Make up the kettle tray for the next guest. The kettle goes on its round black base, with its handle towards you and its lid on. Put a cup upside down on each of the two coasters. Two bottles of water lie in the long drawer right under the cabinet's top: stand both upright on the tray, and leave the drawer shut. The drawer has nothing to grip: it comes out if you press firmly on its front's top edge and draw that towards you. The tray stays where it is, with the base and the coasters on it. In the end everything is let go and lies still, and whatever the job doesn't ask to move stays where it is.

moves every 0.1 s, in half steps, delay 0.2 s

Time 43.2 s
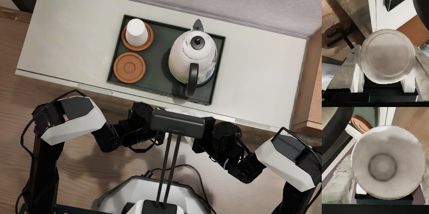C581 R523803284449562559482560422074 L516803285573562530519440578061

R513484483500498500523 L494496499
R523476471500498498506 L487490498502502500490
R538474466499494494491 L476484503507504505490
R544478465498486488491 L465478509512508510490
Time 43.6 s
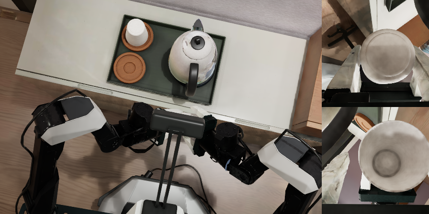C581 R525799283448560561481561423100 L516803285573562529520441578061

R547492478496480482469 L457480521520510516490
R546504495496476478473 L453486528522514520490
R546516507497474474460 L453488532525516521490
R545522511496474472472 L456488535525514523490
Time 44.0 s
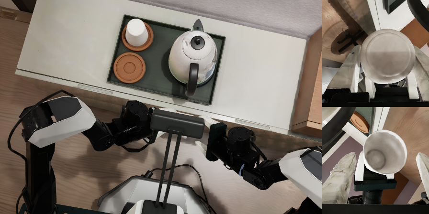C581 R532797277447566553496561421075 L510801286569566529532436570061

R545526511494474473460 L459490537525514523490
R543524512494472473472 L461488539527516521490
R545524511494472473470 L459488539527514521490
R543524510494474473482 L457488539527514523490
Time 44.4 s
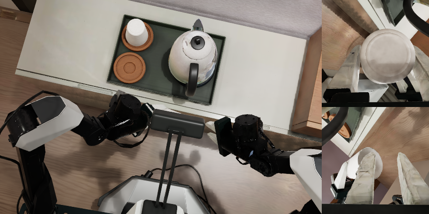C581 R540802279451578539528556422018 L500801291561573532555432549062

R545524509494474473494 L457488539527516523490
R542528506494472473500 L459488539527514523490
R542528508492472473500 L457490537527514523490
R542528506492472471500 L458490535527516523490
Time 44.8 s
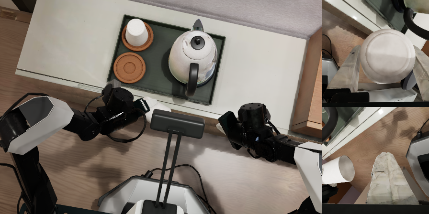C581 R547804281459586531550550429000 L493800297554576537570435531062

R542526508494472471500 L459490539525514523490
R542526506494472473500 L461492539525514523490
R542526506492472473500 L466494544527516523490
R544526505492472473500 L473496548527516523490
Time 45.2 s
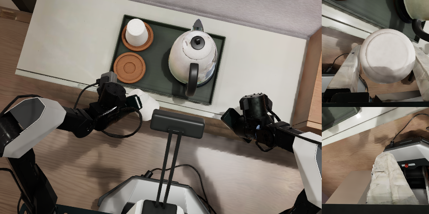C581 R556809283472594520575534443000 L485799303546577545584446506062

R542526506492472473500 L481498555527514521490
R544526503492472473500 L488500560529514523490
R540526504492472473500 L490504559527514523490
R539524502495474475500 L489506557527514523490
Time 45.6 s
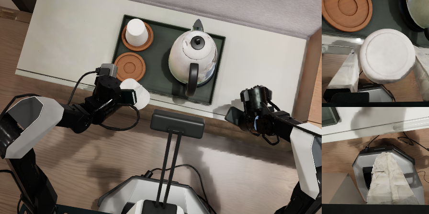C581 R564814285487598513590517461000 L481799313540574554591462485062

R531520502494480481500 L488504560527516523490
R524516499495486485500 L489504557527516523490
R514510497496492491500 L489506557527514521490
R507506494497496496500 L492508553522512520490
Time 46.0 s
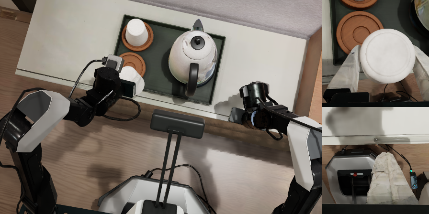C581 R569817287499599511596504473000 L479800322536571561593480469062

R505504495 L495506534513506512490
R505504495 L497508527509504504490
R505504495 L497514525509504504490
R505504493 L495514526509502504490
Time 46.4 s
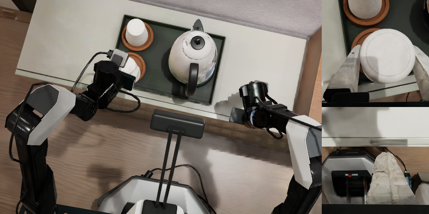C581 R570818287501599510597502476000 L478803329534567566591496458062

R503502495 L497512517505502505490
L498508513
L500506512
L500508512
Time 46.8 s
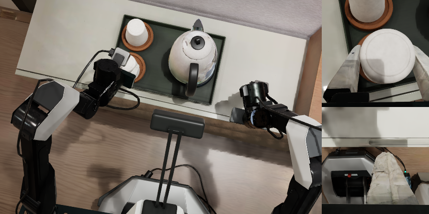C581 R571818287501599510597501476000 L478806332533566567590500457062

L500510512
L498506511
L498502511
L500500508
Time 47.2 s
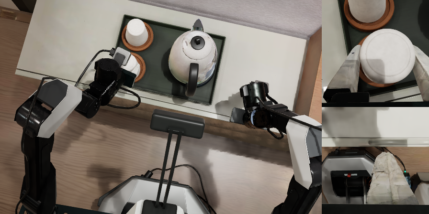C581 R571818287501600510597501476000 L478808333533566568590500457062

L500498508
L499496506
L499494506
L499494506
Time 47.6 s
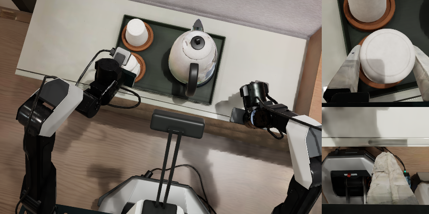C581 R571818287501600510597501476000 L478809333533566568590500457062

L499494506
L499496506
L499498504
hold
hold
